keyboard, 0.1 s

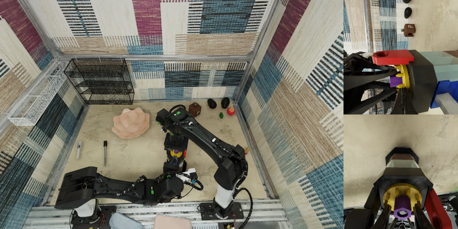R 14 700 362, 0 100 -1, 98 0 -21, 34. L 7 717 326, 24 19 95, -3 98 -19, 0. Camera 893, -1 77 64, 100 1 0

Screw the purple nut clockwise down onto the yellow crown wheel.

R> w1 x5
